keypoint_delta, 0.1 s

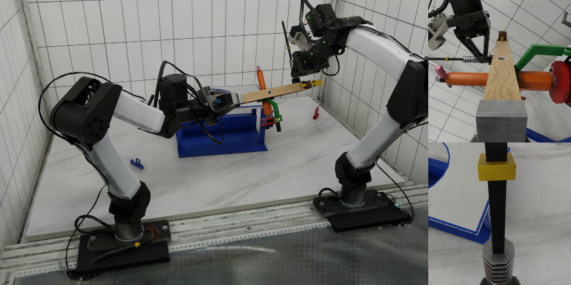R 247 389 1124, -33 69 64, 89 0 46, 13. L 56 423 992, 90 -2 44, 24 86 -45, 24. Camera 685, 0 49 87, 100 0 0

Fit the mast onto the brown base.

R488499491487498488462502479 L501500501497481506508523485
